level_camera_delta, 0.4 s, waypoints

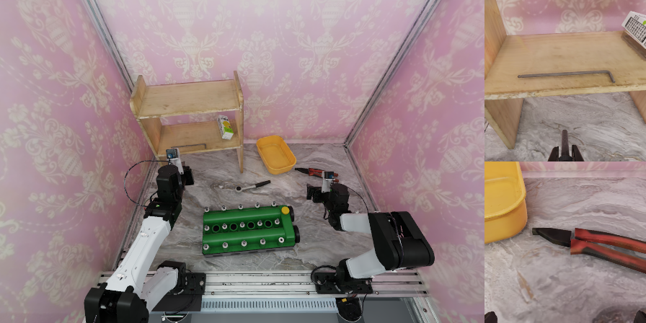R 353 797 503, -3 44 90, 100 2 3, 95. L -235 609 480, -10 29 95, 99 -1 10, 10. Camera 885, 0 77 63, 100 0 0

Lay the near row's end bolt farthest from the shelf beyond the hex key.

L480501523503495502490
